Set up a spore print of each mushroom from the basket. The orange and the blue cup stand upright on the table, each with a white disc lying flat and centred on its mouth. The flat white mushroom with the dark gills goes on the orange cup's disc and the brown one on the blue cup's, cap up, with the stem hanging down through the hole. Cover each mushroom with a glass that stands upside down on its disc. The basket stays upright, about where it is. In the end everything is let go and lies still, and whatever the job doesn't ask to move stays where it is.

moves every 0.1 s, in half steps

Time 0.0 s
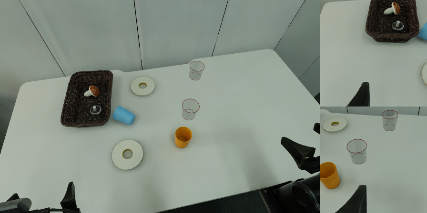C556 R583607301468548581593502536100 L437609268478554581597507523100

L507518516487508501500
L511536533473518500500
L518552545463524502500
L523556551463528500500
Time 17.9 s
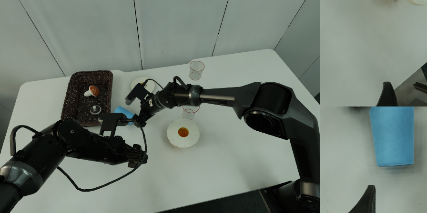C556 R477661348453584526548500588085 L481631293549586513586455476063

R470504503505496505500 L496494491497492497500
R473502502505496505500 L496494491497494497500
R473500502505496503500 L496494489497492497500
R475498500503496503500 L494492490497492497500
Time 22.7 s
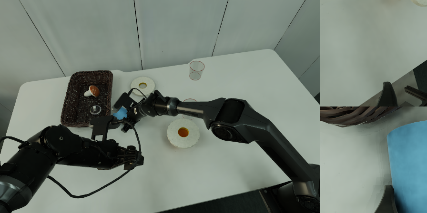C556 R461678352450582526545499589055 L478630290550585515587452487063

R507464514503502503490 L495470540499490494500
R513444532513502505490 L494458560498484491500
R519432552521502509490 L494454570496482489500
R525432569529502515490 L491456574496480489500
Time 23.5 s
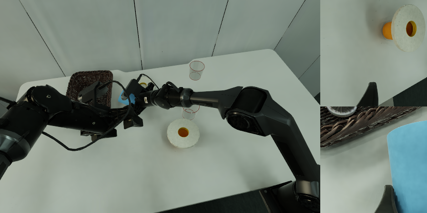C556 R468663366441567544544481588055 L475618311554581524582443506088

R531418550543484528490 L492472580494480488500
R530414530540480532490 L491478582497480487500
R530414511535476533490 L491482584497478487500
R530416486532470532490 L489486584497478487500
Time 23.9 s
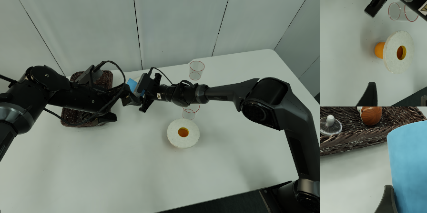C556 R474652370427548548538470588055 L474614323557578528577438517089

R532416470529466533490 L488490586497478487500
R529424455523466532490 L490494580496480489500
R528432451516468528490 L489498571498482491500
R518452465510478521490 L492498552499486494500
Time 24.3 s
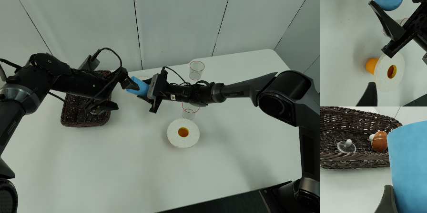C556 R479642363413532538526464590055 L473614334558575531571434527089

R516460469507482516490 L491500545501488496500
R515466471505486515490 L492500543501488496500
R513472480503490513490 L493500537503490497500
R512474482504492511490 L494500534503492497500
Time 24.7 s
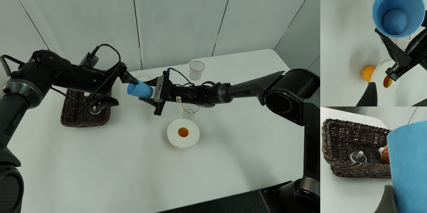C556 R480639358409526532521464591055 L472615338558574533568433531089

R512476484502492511490 L495500532503492497500
R512478484502492509490 L495500530502494499500
R511478488502492509490 L493500529502494499500
R511480488500494508490 L494500527502494499500
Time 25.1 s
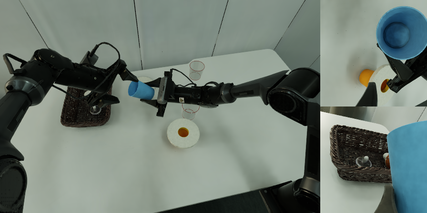C556 R482637355407523528518463591055 L472615341559573534566432533089

R509480490500494508490 L494500527502494499500
R509482490500496508490 L494500527502494499500
R509482490500496508490 L494500527502494499500
R511482490500496508490 L494500525502494499500
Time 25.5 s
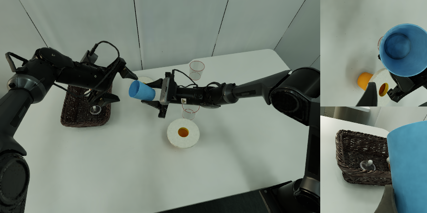C556 R482636353405521525516464592055 L471616343559573535564432534089

R509484496501496506490 L495500521502494499500
R506486499 L496498518
R504488501 L496498516
R503488503 L497498514
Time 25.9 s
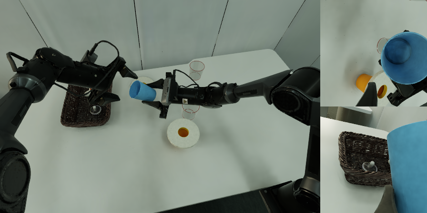C556 R483635352405521524515464592055 L471616344559573536564431535089

R503488503 L497498514
R503488503 L497498512
R503490503 L498498508
R502494500
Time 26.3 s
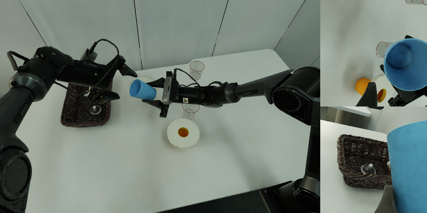C556 R483634353405519524516464592055 L471616346558572537563431535089

hold
hold
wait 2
L513516505
L526530512502500499500
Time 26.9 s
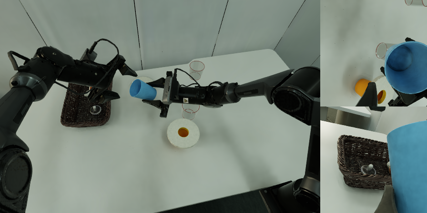C556 R483634352405519524516464592055 L471616347558572538563431535089

L522528511
L525532508
L523532505
L520526503
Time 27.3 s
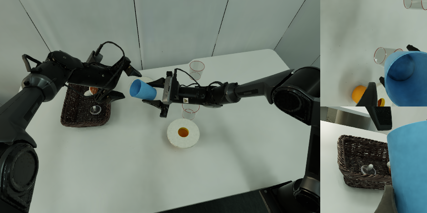C556 R483634352405519524516464592055 L474620350558571540562430535089

L520526501
L518524500
L516522500
L515522497
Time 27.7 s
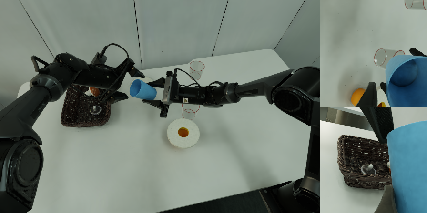C556 R483634352405519524516464592055 L476622351558571540562430535089

L515520497
L515520497
L515520497
L513518497
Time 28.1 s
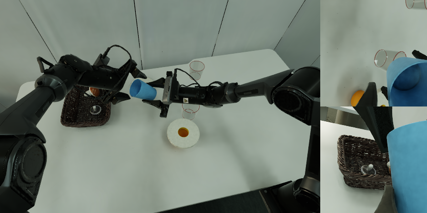C556 R483634352405519524516464592055 L478624352558571540562430535089

L513518497
L512514494
L510512494
L506510493
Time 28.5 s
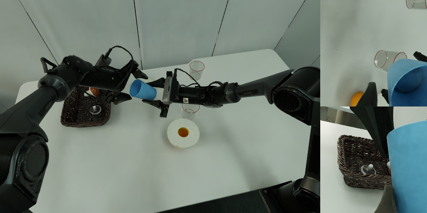C556 R483634352405519524516464592055 L479625352558571540562430535089

L506508493
L506508491
L506508491
L504508493
L503504495
hold
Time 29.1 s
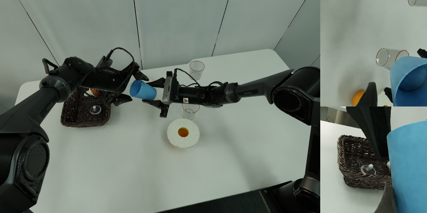C556 R483634353405519524516464592055 L479626351558572538563430535089

hold
L500498500502500500460
L500498500502500500460
L500498500502500500474
